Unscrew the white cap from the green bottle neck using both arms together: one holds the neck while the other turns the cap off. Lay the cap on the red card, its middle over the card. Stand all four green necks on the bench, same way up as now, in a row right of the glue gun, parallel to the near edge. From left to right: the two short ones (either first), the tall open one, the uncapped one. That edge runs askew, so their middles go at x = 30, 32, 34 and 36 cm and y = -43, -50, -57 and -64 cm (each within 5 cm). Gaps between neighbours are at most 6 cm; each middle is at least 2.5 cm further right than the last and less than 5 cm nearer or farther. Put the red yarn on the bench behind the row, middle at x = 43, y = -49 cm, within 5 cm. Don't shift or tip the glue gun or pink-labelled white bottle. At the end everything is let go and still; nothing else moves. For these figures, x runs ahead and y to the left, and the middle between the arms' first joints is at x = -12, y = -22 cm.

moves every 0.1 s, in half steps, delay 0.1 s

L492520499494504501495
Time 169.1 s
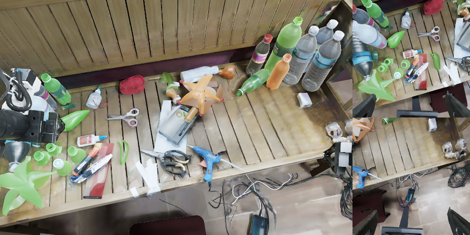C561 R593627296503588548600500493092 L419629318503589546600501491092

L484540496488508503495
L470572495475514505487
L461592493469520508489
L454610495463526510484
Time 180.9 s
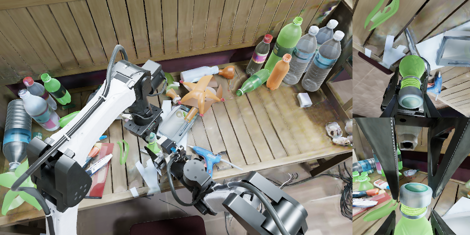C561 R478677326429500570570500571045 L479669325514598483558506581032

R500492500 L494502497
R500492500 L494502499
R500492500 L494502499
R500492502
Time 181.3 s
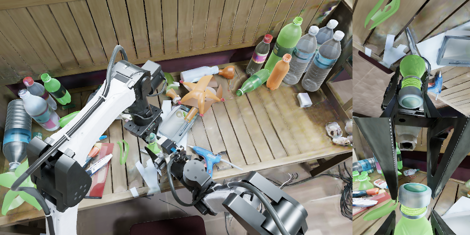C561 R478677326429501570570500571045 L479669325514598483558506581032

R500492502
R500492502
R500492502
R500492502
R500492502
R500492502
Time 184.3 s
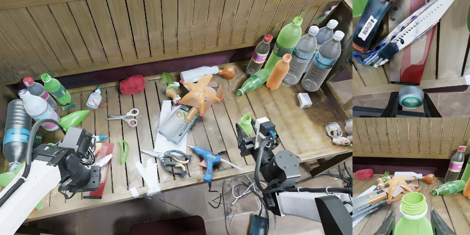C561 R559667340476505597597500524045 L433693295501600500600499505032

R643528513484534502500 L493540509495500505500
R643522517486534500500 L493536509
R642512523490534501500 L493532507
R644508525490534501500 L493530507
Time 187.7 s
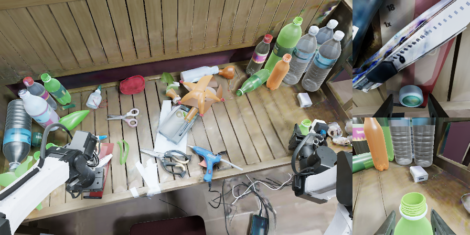C561 R615693349523515596597500476045 L431701297498600498600502505044

R494514483494500503518
R497496494500500500510
R492488499
R492488499
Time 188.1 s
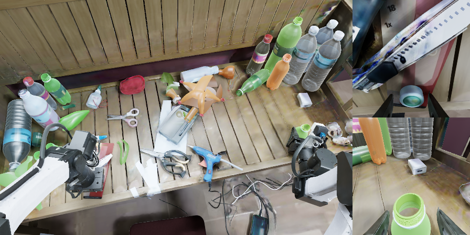C561 R615697347524519595597500475062 L431701297498600498600502505044

R492488499
R489470491 L502480500
R488454482 L502462500
R485418472 L502426502
R485378470508496497500 L502404504
R474332467517496494500 L484392530500500500500
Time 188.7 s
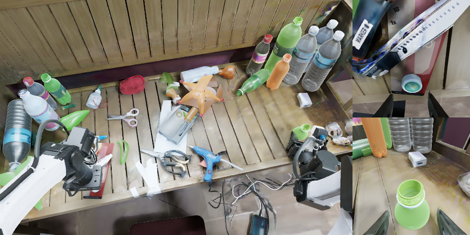C561 R614696341524527593597501475062 L431693296498600497600502505044

R462310463521496492500 L468390553494500499500
R428354465521496492500 L440434586482502500500
R401400470521498492500 L423480606472504499500
R404454477512498497500 L422512600466508498500
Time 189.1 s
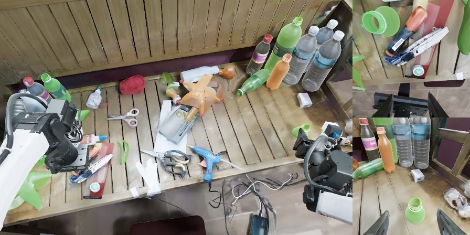C561 R604675334522522595597499477062 L422677310499600491600502509044

R434464480510504499500 L427516588468510496500
R471456491514506500500 L446510568478510497500
R486454496514504502500 L458510551484508498500
R494456499514504502500 L477508522488508501500
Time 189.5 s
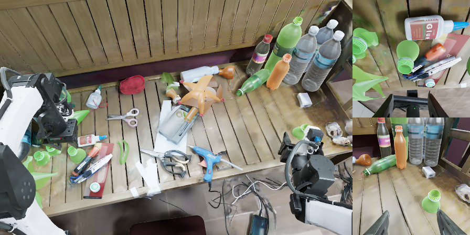C561 R597676332524524594597497476062 L412678324502597477600500508044

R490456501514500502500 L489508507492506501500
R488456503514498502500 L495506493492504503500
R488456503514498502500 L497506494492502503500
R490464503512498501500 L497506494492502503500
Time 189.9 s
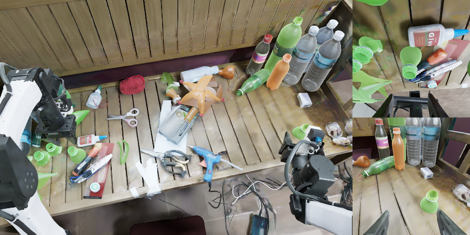C561 R596673332525521595597498475062 L412678326502597477600499506044

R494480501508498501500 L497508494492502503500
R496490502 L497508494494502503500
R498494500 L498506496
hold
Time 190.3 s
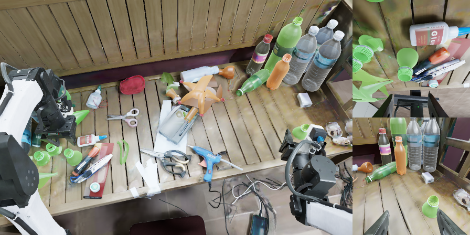C561 R596671332524519595597499475062 L411679325501597474600501505044

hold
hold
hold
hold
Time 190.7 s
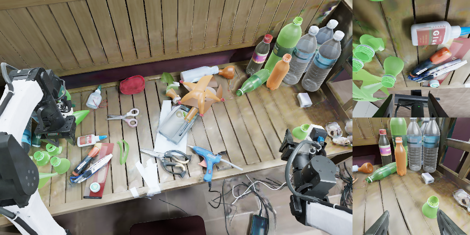C561 R596671332524518595597499475062 L411679325500597474600501505044

hold
L484498486500502500500
L467498472500504498500
L451496456498506500500
L438488448502508500500
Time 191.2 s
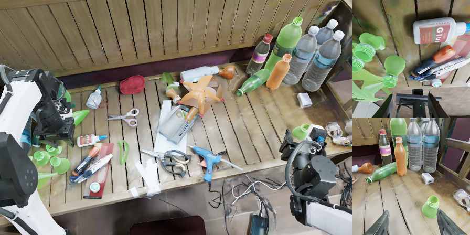C561 R596671332524518595597499475062 L407681321501595470600500504044

L447494457506510501500
L456508467508510501500
L474528479506508501500
L488538484504504500500
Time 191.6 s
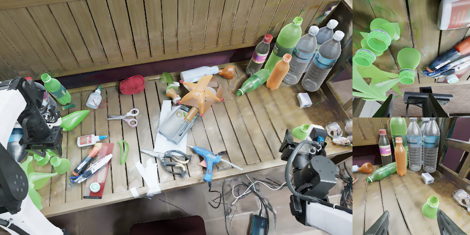C561 R596671332524518595597499475062 L400684316500596471600500501044

L495538489
L497540492
L497526492
L499512492
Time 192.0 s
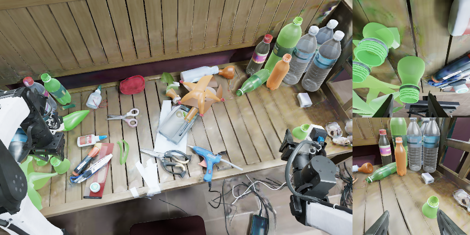C561 R596671332524518595597499475062 L400690316500596472600500500044

L497504492502500500495
L497502494502500500495
L497502494502500500492
L496502496502498500492
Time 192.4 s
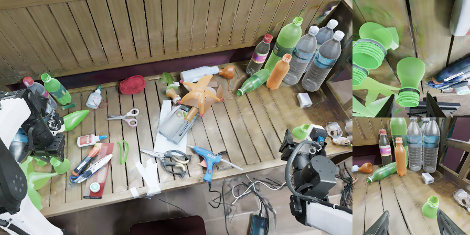C561 R596671332524518595597499476062 L400691315500596472600500499037

L496500496502498500492
L498496498502498500492
L500494500504500502492
L500494502504500502492
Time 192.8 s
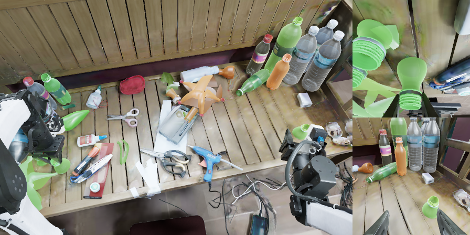C561 R596671332524518595597499476062 L399692315500596472600500500027

L500494502502500500492
L500496502502500500495
L500496502502500500495
R476502495500494500500 L502486504500500500506
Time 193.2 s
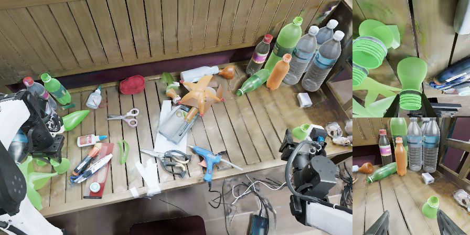C561 R596671332524518595597499476062 L399691315500596472600500500026

R453502492500488502500 L501476508
R413504486500476502500 L500456516
R387504481502468500500 L497440526
R364508474502460500500 L498416530508500503500
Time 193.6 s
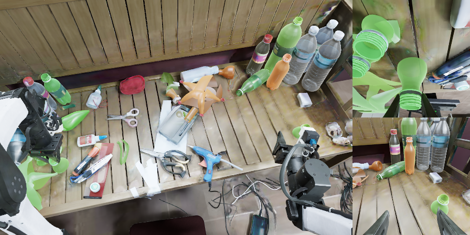C561 R584671329513517598599499487062 L399686315500596471600500500026

R352510471500458502500 L503398529510500503500
R346510470500456502500 L545410531512488503500
R346506470500456502500 L587430532514474504500
R351508468500456500500 L635462530508462501500
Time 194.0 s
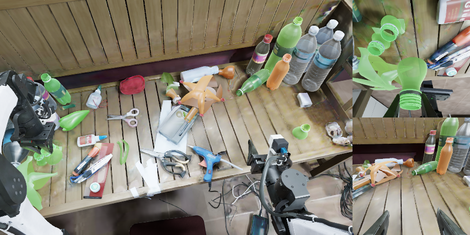C561 R557671324486516598599500514062 L403672318498597474600502502026

R351514468498456500500 L662484527502450496500
R351520468498456500500 L673498522501442494500
R346524472496456500500 L675502520499436494500
R342514475498456500500 L675504520496432496500
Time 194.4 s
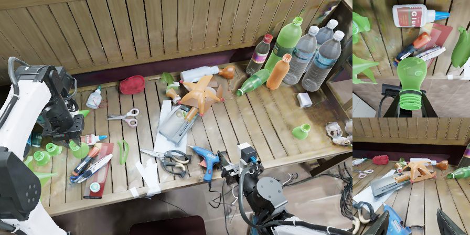C561 R535673318464515592593500536062 L425670320502597475598503518026

R339504479502454500500 L677508523495432495500
R339504479502456500500 L678516525494432497500
R337508479502456500500 L677520521492432497500
R351512497500464500500 L663518517490436497500
